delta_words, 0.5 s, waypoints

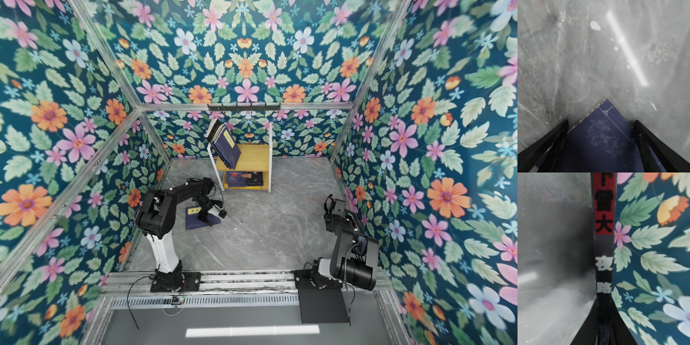R 453 828 326, 75 65 8, 65 -76 7, 10. L -235 875 406, 28 94 -20, -49 -4 -87, 90. Camera 891, 0 77 64, 100 0 0

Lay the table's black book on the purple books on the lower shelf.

R right 4 up 12 away 6 tipaway 2 cw 1 tipright 2 close 10 L left 7 down 2 away 11 tipaway 2 ccw 1 tipleft 2 close 1
